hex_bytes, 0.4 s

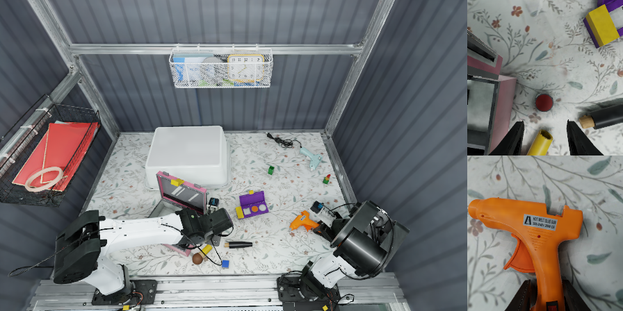R 325 853 339, -43 85 31, 64 4 77, 30. L -88 801 304, 9 93 37, 97 0 -24, 43. Camera 867, -1 77 64, 100 1 0

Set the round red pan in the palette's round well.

800800800800800800FFF7B87F28E88097FD7F3824
